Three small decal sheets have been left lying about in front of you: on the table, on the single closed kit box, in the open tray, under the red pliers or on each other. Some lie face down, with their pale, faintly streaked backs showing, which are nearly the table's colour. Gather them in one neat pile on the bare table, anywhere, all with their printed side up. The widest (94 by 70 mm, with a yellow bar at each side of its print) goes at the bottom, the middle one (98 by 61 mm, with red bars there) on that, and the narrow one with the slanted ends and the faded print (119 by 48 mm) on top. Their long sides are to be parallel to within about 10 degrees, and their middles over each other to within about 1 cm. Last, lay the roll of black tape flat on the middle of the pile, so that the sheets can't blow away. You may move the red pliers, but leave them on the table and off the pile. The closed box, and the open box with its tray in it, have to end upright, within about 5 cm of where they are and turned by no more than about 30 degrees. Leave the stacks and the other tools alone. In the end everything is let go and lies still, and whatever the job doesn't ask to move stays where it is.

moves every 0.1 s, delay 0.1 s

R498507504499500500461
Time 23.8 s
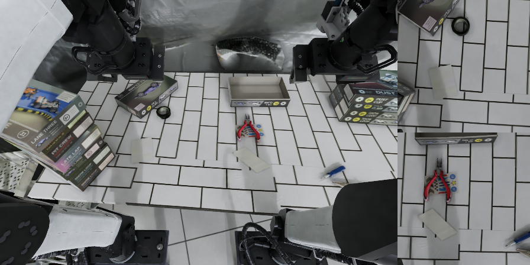C552 R561572338502589546600500495094 L466571341501587548600500498094

R495514508498500500461
R491531518496501500479
R486544528495502501500
R484555536494504501500
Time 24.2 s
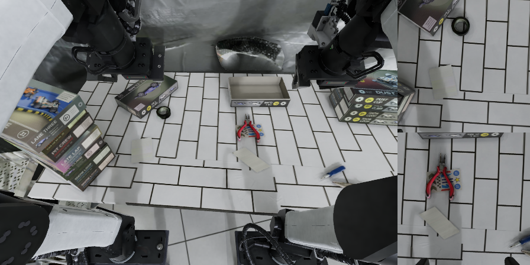C552 R558578340500591542600502497055 L466571341501587548600500498094

R485558542494506500500
R486556544496507499500
R486555545497507499500
R486556544497507499500
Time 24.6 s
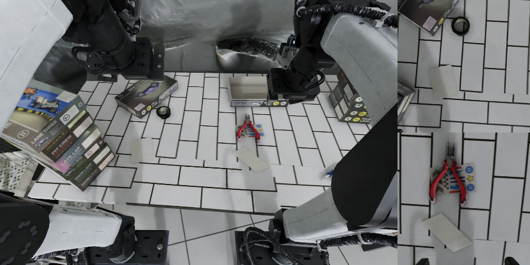C552 R551599350498595530600503497055 L466571341501587548600500498094

R485557545496507499500
R486555541496507499500
R486553537495506499500
R491545528496506499500
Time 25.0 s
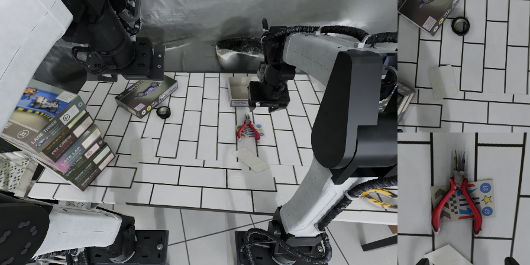C552 R545619361498598521600503494055 L466571341501587548600500498094

R494538522496505499500
R498523517499505499500
R500512513500504498500
R500502510502503498500
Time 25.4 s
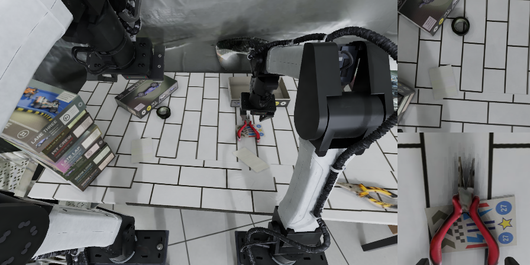C552 R543633365498599514600503491055 L466571341501587548600500498094

R500498508502502498500
R500498507
R501498505
R501498504
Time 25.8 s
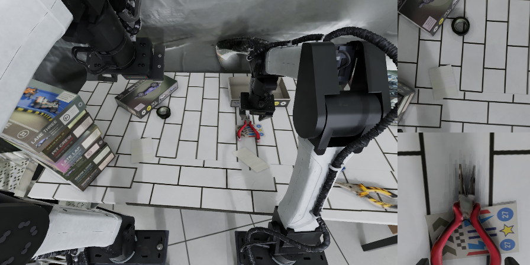C552 R543633366499599515599503490055 L466571341501587548600500498094

R501498504
R501498504
R501498504
R500498504
R501498504
R500498504
R501498503
R501498504
R500498503
R500498503
R500498503
R500498503
R501498503
R501499503
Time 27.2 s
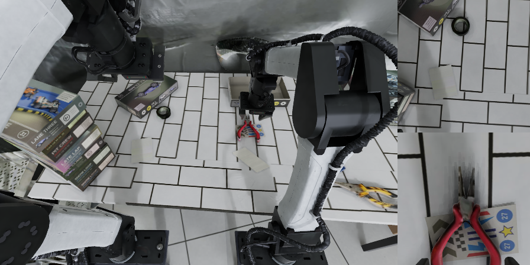C552 R543633367500599516599502489055 L466571341501587548600500498094

R501500501
hold
hold
hold
hold
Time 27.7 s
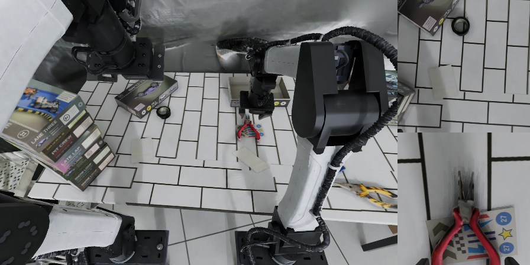C552 R543633368500599516599502489055 L466571341501587548600500498094

hold
R500500498
R500500498
R500503500
R500507502
R500510503
R500511504
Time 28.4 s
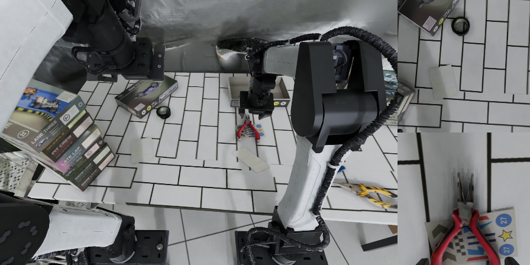C552 R543634368501599515599501489055 L466571341501587548600500498094

R500511506
R500511508
R500511509503500500500
R500511509504500500500
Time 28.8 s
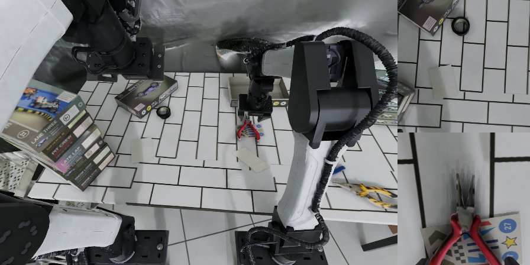C552 R543637368501599514599501489055 L466571341501587548600500498094

R500511508504500500500
R500513506
R500515503
R501516501
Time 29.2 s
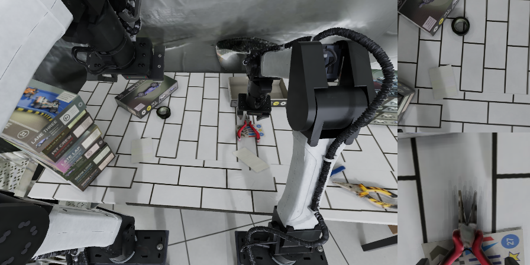C552 R543638372501599517599501489055 L466571341501587548600500498094

R501517500
R501518500
R501517499
R501516497
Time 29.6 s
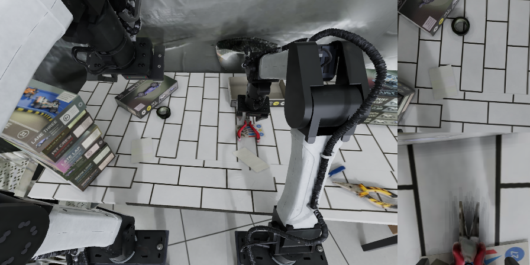C552 R543641373501598518599501489055 L466571341501587548600500498094

R501516496
R501514495
R501513495
R501512494
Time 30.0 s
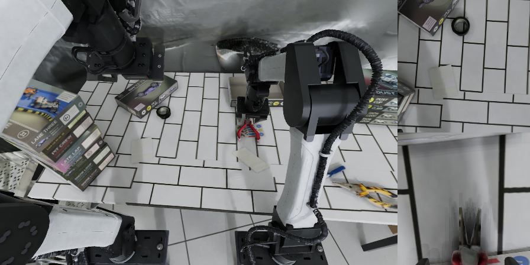C552 R543643373501598518599501489055 L466571341501587548600500498094

R501512494
R501513493498500500500
R501514492
R501514492497500500500
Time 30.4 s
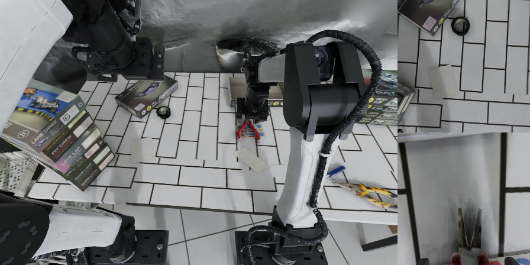C552 R543644373501598518599501489055 L466571341501587548600500498094

R501514492
R501512492
R501510493
R501510493
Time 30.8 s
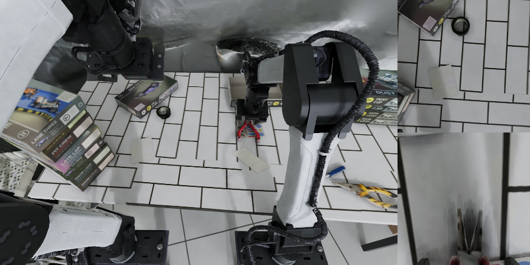C552 R543646373501599517599501489055 L466571341501587548600500498094

R501510493
R501510493
R501510493
R501510493
R501509493
R501509493
R501509493
R501509493498500501460
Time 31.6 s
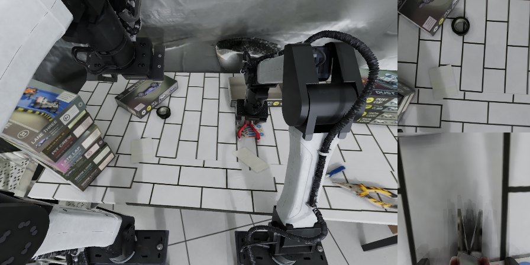C552 R543646373501599517599501489055 L466571341501587548600500498094

R501509493498500501460
R497509492497500503474
R497509491497499503485
R497509491497499503485
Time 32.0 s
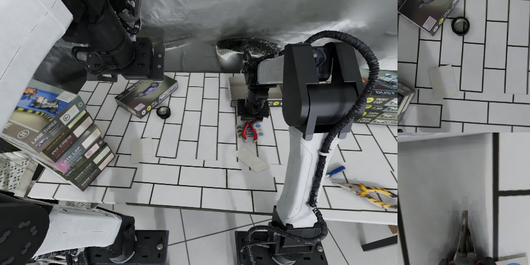C552 R544646373504598518599498488026 L466571341501587548600500498094

R497509491497499503485
R497509490497499503490
R497509490497499503490
R497509491497499503490
R497509491497499503490
R497509491497499503490
R497509490497499503490
R497509491497499503490
R497509490497499503490
R498499495497499503490
R499489499497499503490
R502469499497499503490
R504449501498499503490
R524450499499499503490
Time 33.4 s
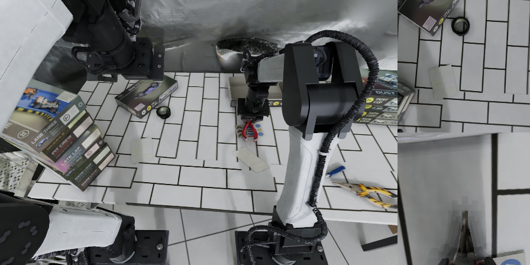C552 R544643374504599517599498488026 L466571341501587548600500498094

R545458494499499503490
R567474487498498503490
R577480488500497503490
R572485494502495502490
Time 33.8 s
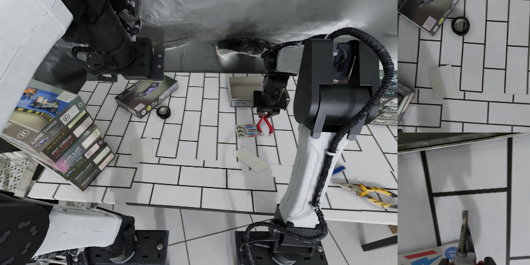C552 R560638373504599513599499484026 L466571341501587548600500498094

R565491498503493502490
R539505501502491503490
R518520501501491503490
R502520503501492504490
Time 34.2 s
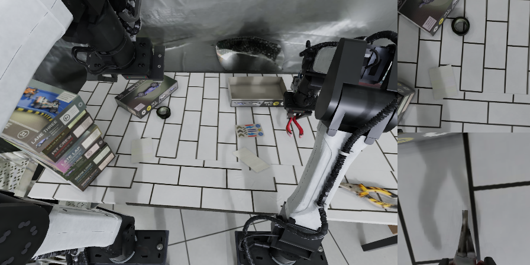C552 R582639371504599513598498483026 L466571341501587548600500498094

R496514505503494503490
R496506505504495503490
R497502505504496503490
R497500505503497503490
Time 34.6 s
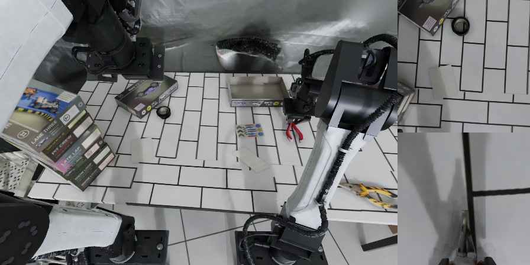C552 R582644370503599513599499486026 L466571341501587548600500498094

R497498504503497503490
R497499503502497503490
R497499503502497503490
R497498503502498503490
R497498502502498503490
R497498503502498503490
R497498503502498503490
R497498502502498503490
R497498503502498503490
R497498503502498503490
R497498503502498503490
R497498503502498503490
R497498503502498503490
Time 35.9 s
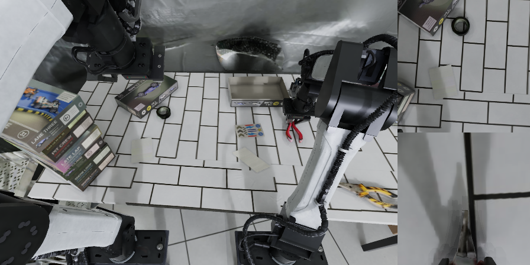C552 R582644371503599514599499487026 L466571341501587548600500498094

R498498502502498502490
R498498502
R499498502
R499498501
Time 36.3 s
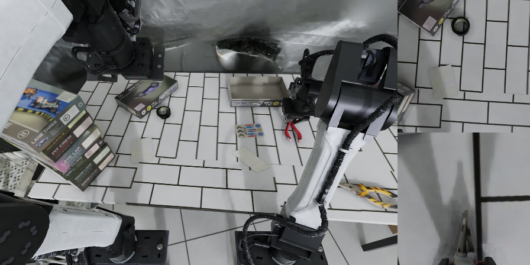C552 R581644371501599515599501488026 L466571341501587548600500498094

hold
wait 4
R500499500501499500525 L497509500498499500500
R500499500500500500525 L495518501496498500500
R500499500500500500518 L488541502491497499500
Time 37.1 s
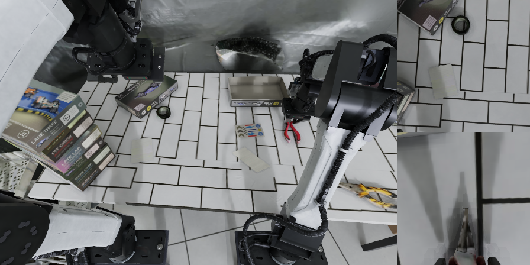C552 R581644372500599515599501489040 L466573340500588547600501498094

L482557505488495498500
R500490499 L479569507486494497500
R500481499 L480571509487495496500
R495461498 L481574512487495496500
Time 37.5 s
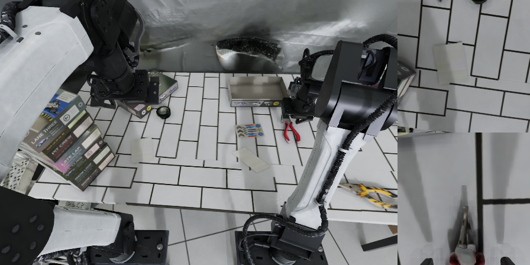C552 R581644372500599515599501489050 L458593339496595530600502506094

R491441497 L481577514486495496500
R472437491507505511500 L482575514486495496500
R452441483513510523500 L483572514486495496500
R431455475516514534500 L488561511490496496500
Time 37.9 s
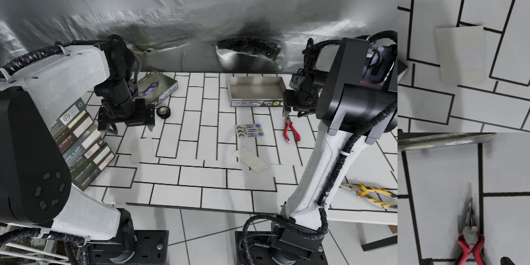C552 R578633372497598519599506488050 L451618340497600509599502514094

R419470472516516540500 L492552509492497497500
R414476478518517542500 L497535506496499497500
R414473487522518543500 L499523504497499498500
R416466494525519543500 L501512501
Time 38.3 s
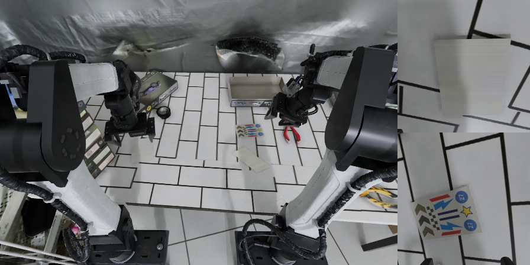C552 R555628358467589532588541476050 L448634343498600500598502517094

R419462498527519543500 L501506499
R421459500527519543500 L501505497498500498500
R423456501528520544500 L501505495497500498500
R427452503528520544500 L501505495497500498500
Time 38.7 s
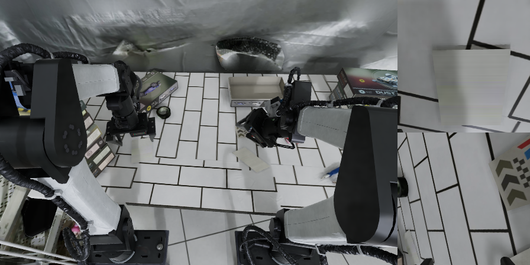C552 R529627349445565552561574473050 L448635344498600502598502517094

R430447505529522545500 L501505494496500498500
R440443509529523542500 L501505494496500498500
R447441508529524540500 L501505494496500498500
R462445509525522535500 L501504494497500498500
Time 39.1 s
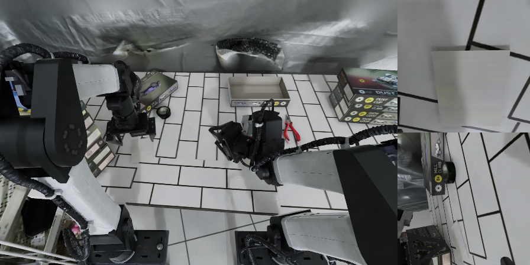C552 R507625343435540564534591478050 L448635344498600502598501517094

R476446510523521531500 L501504494497500498500
R494445514520519525500 L500503494497500498500
R507447518518516519500 L500503494497500499500
R511458515514512514500 L500503494497500499500
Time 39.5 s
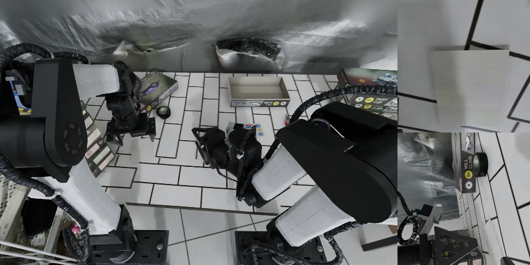C552 R497621342436520575514598486050 L448636344499600502598501517094

R509471510509508510500 L500503494497500499500
R507480506506506507500 L500503494497500499500
R506484505505505506500 L500503494497500499500
R506485504505505505500 L501503494497500499500
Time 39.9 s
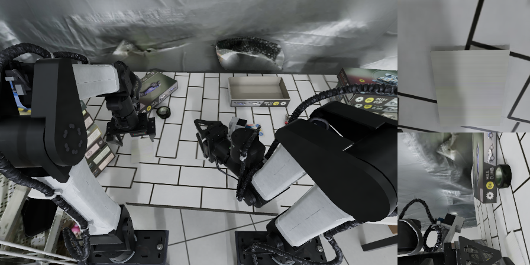C552 R498616344439512578508599491050 L448636344499600502598501517094

R506485504505505505500 L501503494497500499500
R505486504504505504500 L500503494497500499500
R505487504504504504500 L500503495497500499500
R506487504504504504500 L500503494497500499500
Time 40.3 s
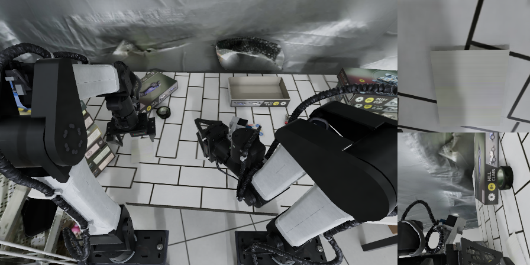C552 R498615344440511579507599491050 L448636344499600502598501517094

R505487504504504504500 L500503495
R504487503504504504500 L501502495
R504487503504504504500 L501502495
R505487504504504504500 L500502495
R505487504504504504500 L500502495
R505487504504504504500 L500502495
R505487503504504504500 L500502495
R505487504504504504500 L501502495
R505487504504504504500 L501502495
R505487504504504504500 L501501495
R504487503504504504500 L501501495
R504487503504504504500 L500501495
R504487503504503504500 L500501495
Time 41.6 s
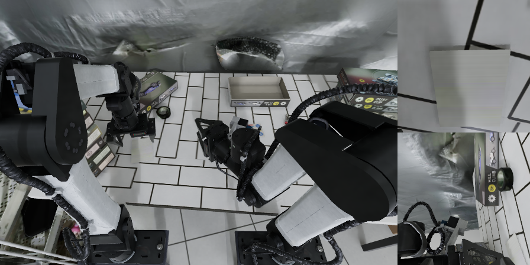C552 R498615344441511580507599491050 L448636344500600501598500517094

R504488503504503504500 L500501495
R503488502504502504500 L500501495
R503489502504502504500 L501501495
R503490502503502503500 L501501496
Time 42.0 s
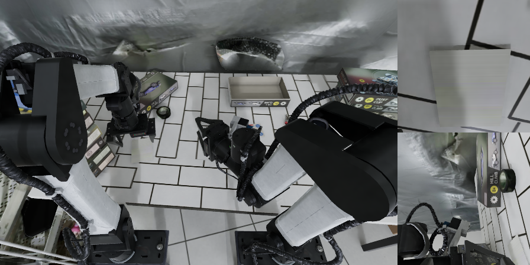C552 R498614345441510580506600492050 L448636344500600501598500517094

R502491501503502503500 L501501496
R502492501502502503500 L500501496
R502492501502502503500 L500501496
R503492502502502503500 L501504497
R503492502503502502500 L501508498
R503492502503502502500 L501511499499499500500
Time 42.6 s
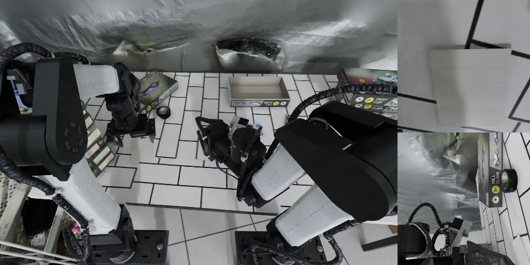C552 R498614345441509580505600493050 L448637344500600500598500517094

R502492501503502502500 L501512502
R503492501503502502500 L501512506
R503492502503502502500 L502511508504499500500
R503492502503502502500 L502511508504499500500
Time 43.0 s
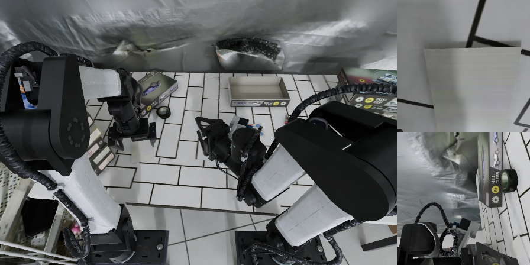C552 R498614345441509580505600493050 L448641342500600497598500517094

R503492501503502502500 L502509508504499500500
R502492501503502502500 L502510509504499500500
R503492501503502502500 L502511509504499500500
R503492502503502502500 L502508507503499500500
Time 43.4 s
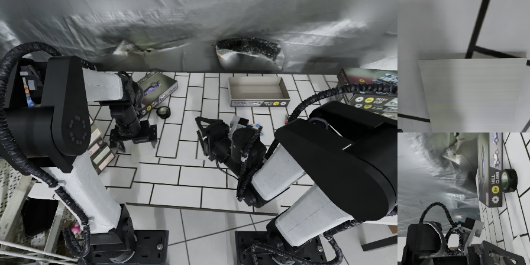C552 R498614345441509580505600493050 L448644343500600499598500517094

R503492502503502502500 L502507507
R503492502503502502500 L502506507
R502492501503502502500 L502506505
R502492501503502502500 L503506503501499500500
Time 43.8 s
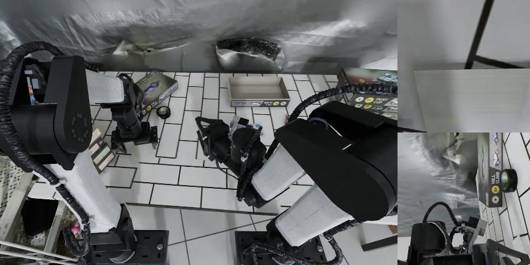C552 R498614345441509580505600493050 L448646344500600500598500517094

R503492501503502502500 L503506502
R503492502503502502500 L502506501500499500500
R503492502503502502500 L502507499499499500500
R503492502503502502500 L502510497498499500500
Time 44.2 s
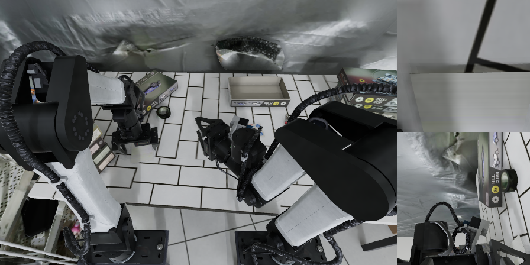C552 R498614345441509580505600493050 L448647343500600499598500517094

R503492501503502502500 L503510497
R502492501503502502500 L503513495497499500500
R502492501503502502500 L503515493496499500500
R503492502503502502500 L502516492495499500500
R503492502503502502500 L502516492495499500500
R503492502503502502500 L502516492495499500500
R502492501503502502500 L502516492495499500500
R503492502503502502500 L502516492495499500500
R503492502503502502500 L503516492495499500500
R503492502503502502500 L503516492495499500500
R502492501503502502500 L503516493496499500500
R502492501503502502500 L502516493496499500500
R503492502502502502500 L502516492495499500500
R503493502502502502500 L502516491495499500500
R503493501502502502500 L503516491495499500500
R502493501502502502500 L503516492495499500500
R502493501502502502500 L502516492495499500500
R503493502502502502500 L502516492495499500500
R503493502502502502500 L502516492495499500500
R503493501502502502500 L503516492495499500500
R502493501502501502500 L503516492495499500500
R502493501502501502500 L502516492495499500500
R502493501502501502500 L502516492495499500500
R501493501502501502500 L502516492495499500500
R501493501502501502500 L503516492495499500500
R501493501502501502500 L502516492495499500500
R501493501502501502500 L502516493496499500500
R501493501502501502500 L502516493496499500500
R501494501 L503516492495499500500
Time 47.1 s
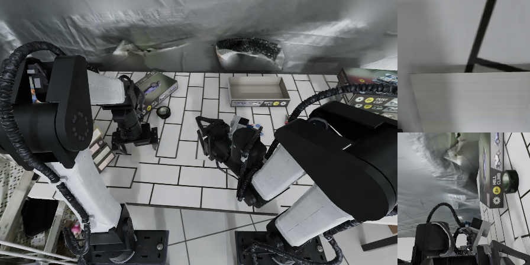C552 R499614345441508581505600493050 L448647343500600499598500517094

R501494501 L503516492495499500500
R501496501 L503516492495499500471
R501497500 L502516492495499500471
R501497500 L502516491495499500484
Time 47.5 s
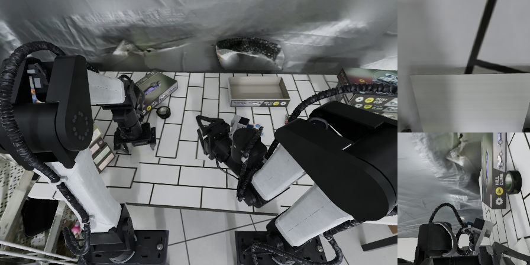C552 R499613345442507581504600494050 L448647344500600500598500517075

R501497500 L503513490495499500500
R501498500 L503513490495499500500
R501498500 L503513491495499500500
R501497500 L502513490495499500500
R502498500 L502513491495499500500
R501498500 L502513490495499500500
R501498500 L503513491495499500500
R501498500 L503513491495499500500
R501498500 L503513491495499500500
R501498500 L502513491495499500500
R501498500 L502513491495499500500
R501498500 L502513491495499500500
R500498500 L503513491495499500500
L503513490495499500500
R501498500 L502513490495499500500
R501498500 L502513490495499500500
R501498500 L502513491495499500500
L503513490495499500500
R500498500 L503513490495499500500
L503513491495499500500
R501498500 L502513491495499500500
R501498500 L502513490495499500500
R501498500 L502513490495499500500
L502513490495499500500
L503513490495499500500
R500498500 L503513491495499500500
R500498500 L503513491495499500500
L502513490495499500500
R501498500501500500530 L501504494497499500500
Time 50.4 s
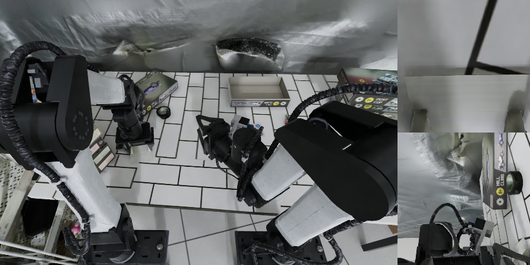C552 R499613345442507581503600494050 L448647344500600500598500517069

R501498500501501500530 L501495497499499500500
R500498500500500500517 L503473500499494500500
L505450502499488500500
L520437512500484500500
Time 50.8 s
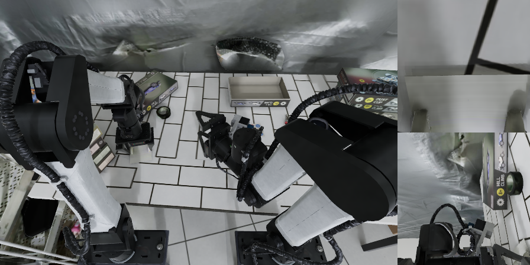C552 R499612345442506581503600495080 L448646344500600498598500519068

L535432521502481500500
R500502500 L551438523501481500500
R500503500 L559446521498480500500
R500503500 L558456520495478500500
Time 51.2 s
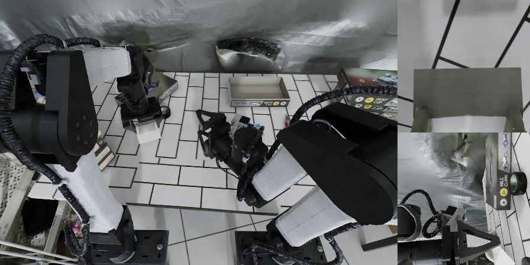C552 R499611345442505581503600496080 L459626354500600504595498532068

R500504500 L556462519493477500500
R500504500 L547467514493478501500
R500504500 L540469510494480501500
R500504500 L527477501494484502500
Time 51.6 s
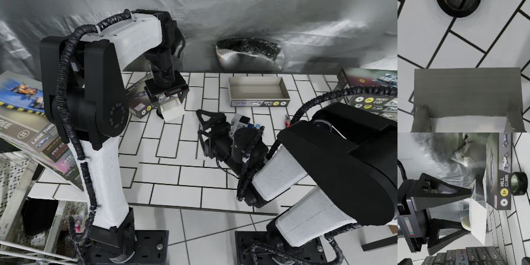C552 R499611345442505581503600496080 L477615366501600504588497547068

R500504500 L517485495494488502500
R500504500 L507492490494492502500
R500504500 L503495491495494502500
R497504504 L502496493497497502500
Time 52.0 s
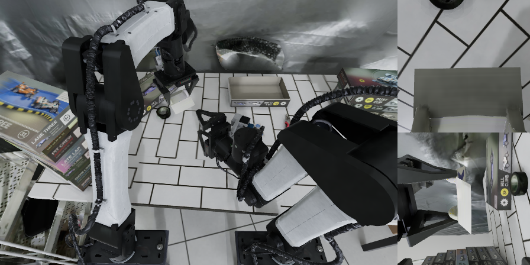C552 R499611345442505581503600496080 L482611367501600501583499555068

R494504509 L503496495498498501500
R485503521 L503496496
R477503534 L504496496
R471505542 L504496497
